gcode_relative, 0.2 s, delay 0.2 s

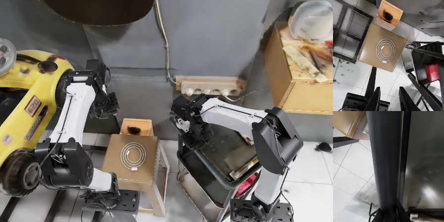R 194 -34 89, -3 1 -100, 64 -77 -3, 15. L 252 288 200, 24 0 -97, 40 -91 10, 29. Camera -247 -16 887, 60 11 -79, 10 -99 -6

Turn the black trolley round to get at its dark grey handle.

T1 G91 G1 X-6.7 Y-11.0 Z0.0 A0.0 B0.2 C5.8 S0.0
T2 G91 G1 X-5.7 Y-5.3 Z-25.9 A0.0 B2.3 C7.1 S28.1
